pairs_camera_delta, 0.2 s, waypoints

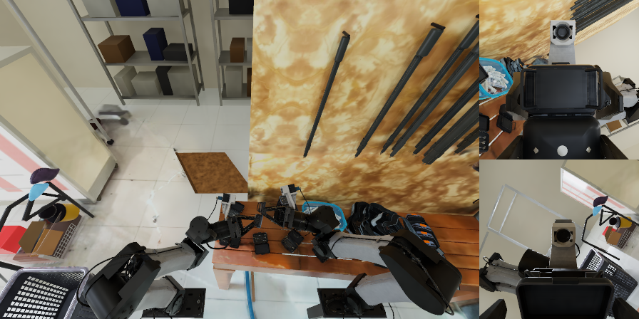R 83 179 656, -97 -23 4, -2 23 97, 87. L 53 208 652, 97 -25 5, 0 -23 -97, 61. Camera 854, -2 -67 -74

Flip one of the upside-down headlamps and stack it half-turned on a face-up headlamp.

R: position x=-3 y=+2 z=+2 rotation rx=-0.3 ry=+0.6 rz=+0.0 grip=-1 | L: position x=+0 y=+0 z=+0 grip=-10
